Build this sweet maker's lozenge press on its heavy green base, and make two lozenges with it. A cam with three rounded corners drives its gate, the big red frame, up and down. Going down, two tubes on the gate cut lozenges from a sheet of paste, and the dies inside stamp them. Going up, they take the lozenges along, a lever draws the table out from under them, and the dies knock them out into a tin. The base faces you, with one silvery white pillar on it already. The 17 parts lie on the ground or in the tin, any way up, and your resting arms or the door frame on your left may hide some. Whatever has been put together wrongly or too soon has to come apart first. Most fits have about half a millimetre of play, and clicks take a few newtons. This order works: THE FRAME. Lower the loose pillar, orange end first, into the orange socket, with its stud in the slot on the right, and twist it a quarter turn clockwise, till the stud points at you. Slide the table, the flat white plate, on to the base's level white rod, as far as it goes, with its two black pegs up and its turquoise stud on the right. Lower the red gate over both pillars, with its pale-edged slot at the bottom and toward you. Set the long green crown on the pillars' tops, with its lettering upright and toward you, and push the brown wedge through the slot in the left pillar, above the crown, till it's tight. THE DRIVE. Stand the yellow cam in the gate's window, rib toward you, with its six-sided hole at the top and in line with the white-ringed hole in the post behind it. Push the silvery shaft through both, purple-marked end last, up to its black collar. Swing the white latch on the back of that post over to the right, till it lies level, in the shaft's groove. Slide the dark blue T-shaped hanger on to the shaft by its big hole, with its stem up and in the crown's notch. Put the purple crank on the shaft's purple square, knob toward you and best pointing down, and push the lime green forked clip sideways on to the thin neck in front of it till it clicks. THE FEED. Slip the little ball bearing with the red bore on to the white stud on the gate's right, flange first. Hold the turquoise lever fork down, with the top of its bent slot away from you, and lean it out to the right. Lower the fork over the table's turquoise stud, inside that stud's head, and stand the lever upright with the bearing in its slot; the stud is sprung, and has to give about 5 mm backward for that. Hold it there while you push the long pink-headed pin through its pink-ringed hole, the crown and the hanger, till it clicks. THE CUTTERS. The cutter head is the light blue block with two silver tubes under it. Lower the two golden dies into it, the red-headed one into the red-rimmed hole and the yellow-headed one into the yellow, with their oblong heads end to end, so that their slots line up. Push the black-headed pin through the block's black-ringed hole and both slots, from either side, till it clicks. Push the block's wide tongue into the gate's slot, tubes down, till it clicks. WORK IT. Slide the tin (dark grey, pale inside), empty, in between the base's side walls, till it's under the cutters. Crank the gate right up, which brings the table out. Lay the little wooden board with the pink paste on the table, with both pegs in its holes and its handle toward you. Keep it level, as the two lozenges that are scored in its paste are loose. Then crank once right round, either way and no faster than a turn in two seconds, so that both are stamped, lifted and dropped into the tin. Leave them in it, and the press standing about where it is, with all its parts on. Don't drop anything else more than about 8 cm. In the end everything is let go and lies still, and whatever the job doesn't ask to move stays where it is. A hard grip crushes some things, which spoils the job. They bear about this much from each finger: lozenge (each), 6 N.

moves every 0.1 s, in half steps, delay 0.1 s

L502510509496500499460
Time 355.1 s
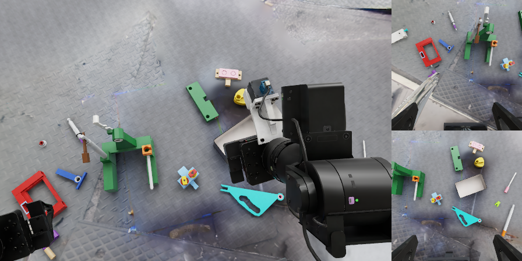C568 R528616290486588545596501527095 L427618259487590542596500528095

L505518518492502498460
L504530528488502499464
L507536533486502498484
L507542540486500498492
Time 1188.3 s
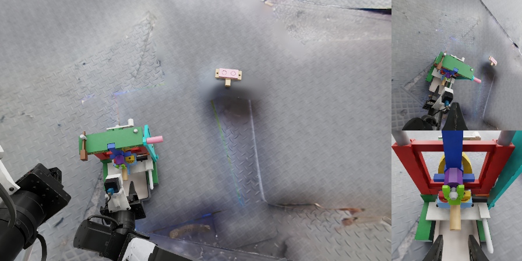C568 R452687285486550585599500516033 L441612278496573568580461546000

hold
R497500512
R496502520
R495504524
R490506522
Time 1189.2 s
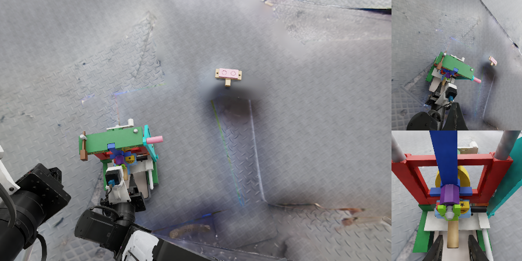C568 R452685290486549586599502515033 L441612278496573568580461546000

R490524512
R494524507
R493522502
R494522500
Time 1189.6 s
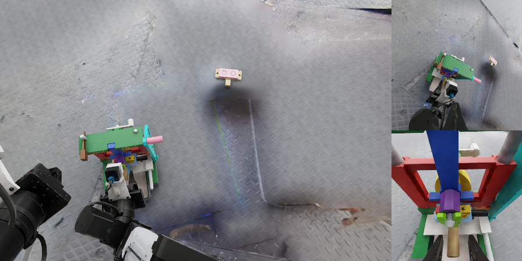C568 R451685292486549586599502515033 L441612278496573568580461546000

R494522500
R494522500
R496520499
R498512499
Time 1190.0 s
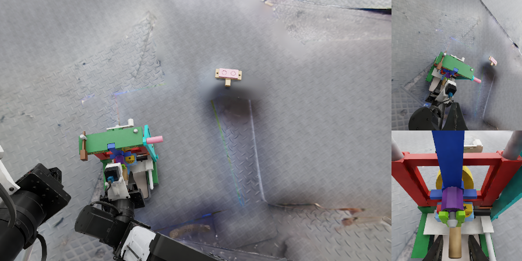C568 R451687292485550586599501516033 L441612278496573568580461546000

hold
hold
R500500500502500501477
R500500500502500499477
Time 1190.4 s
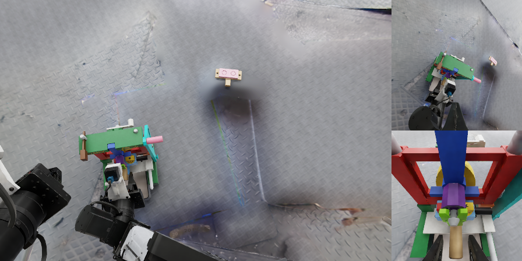C568 R450688292485550585599501517027 L441612278496573568580461546000

R502502499501502498488
hold
R504502499
R504502499
R504502499501502498506
R504502499
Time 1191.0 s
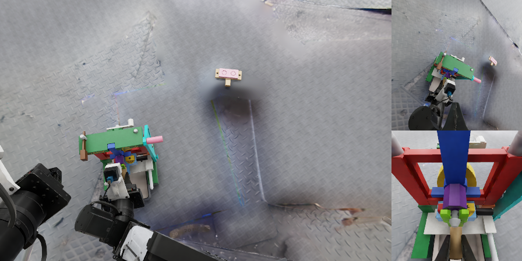C568 R450688292485550585599501517014 L441612278496573568580461546000

R504502499
R502502499
hold
hold
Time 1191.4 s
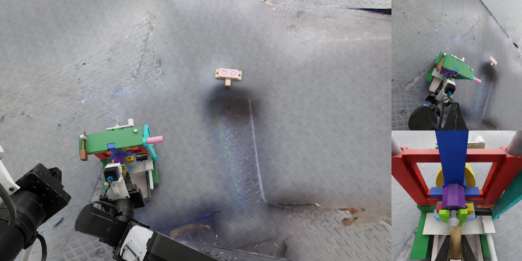C568 R451688292486549586599500516014 L441612278496573568580461546000

R497502497
R491502495
R483500495
R476498495
R469492493
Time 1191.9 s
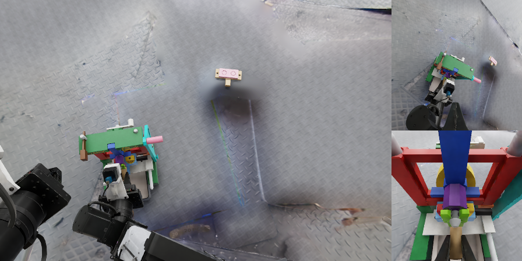C568 R450688292488549586599499514014 L441612278496573568580461546000

R460486493498496506500
R455478491497494510500
R450470492499494512500
R450462492501494513500
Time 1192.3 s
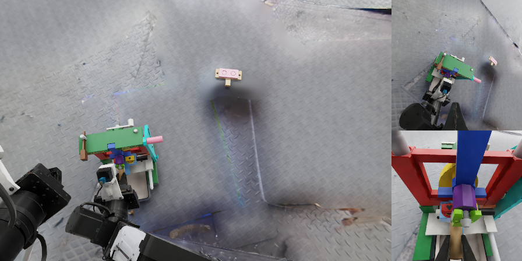C568 R447687292490550586599496514014 L441612278496573568580461546000

R460458495501496511500
R474458497502498509500
R480454498502500507500
R482446499502500509500
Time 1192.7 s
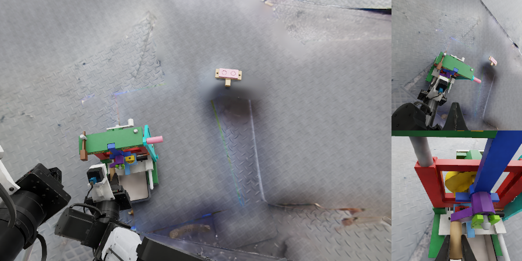C568 R443685291488550586599498515014 L441612278496573568580461546000

R484438499504500509500
R487432501505500512500
R489424501504500514500
R495418503506500514500
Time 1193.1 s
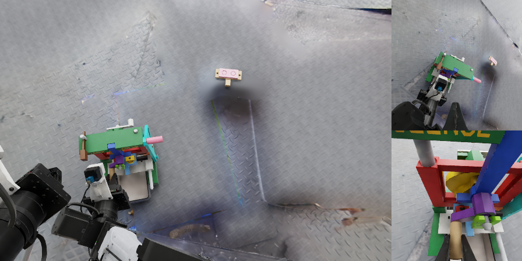C568 R443684290489553584599495516014 L441612278496573568580461546000

R500414506508502515500
R510416509509504513500
R520420510510504509500
R531426509509506505500
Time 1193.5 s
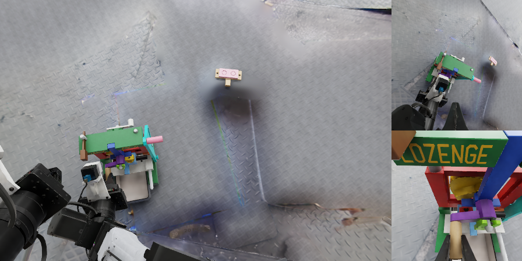C568 R441679290485553583598500518014 L441612278496573568580461546000

R539436509510506501500
R539448509509506498500
R545456511509506496500
R547462509507506496500
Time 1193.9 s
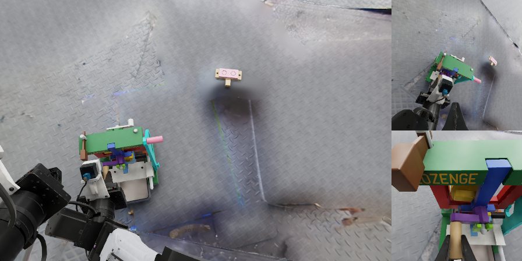C568 R442674290483552584598503518014 L441612278496573568580461546000

R551464510508506494500
R555468512506508493500
R557474510507508491500
R557480510505506491500
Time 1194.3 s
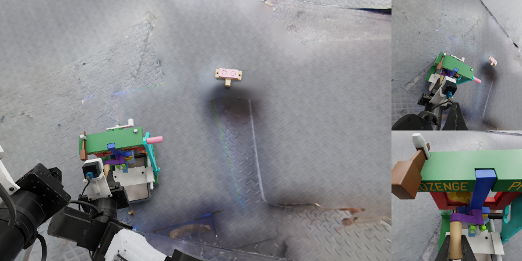C568 R443671290481551584598505519014 L441612278496573568580461546000

R553484511505506489500
R547488509505506489500
R541494508503506488500
R540494507503506488500
